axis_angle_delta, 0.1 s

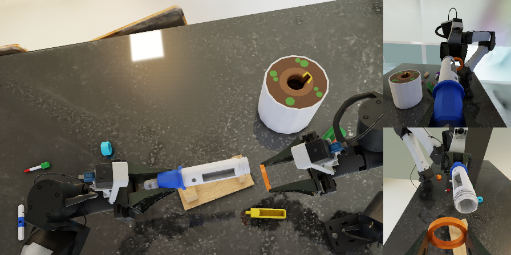R 118 -113 284, 5 98 -21, 100 -4 5, 44. L 154 63 288, -7 -99 8, -100 8 4, 30. Camera 5 8 844, 39 -2 -92, -24 -97 -8

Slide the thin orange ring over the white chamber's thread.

right position: 1.7 -0.1 0.7; rotation: 0.64 -0.77 0.06 10.3; gripper: 0.0
left position: 0.0 0.0 0.0; rotation: 0.35 0.94 -0.06 0.1; gripper: 0.0
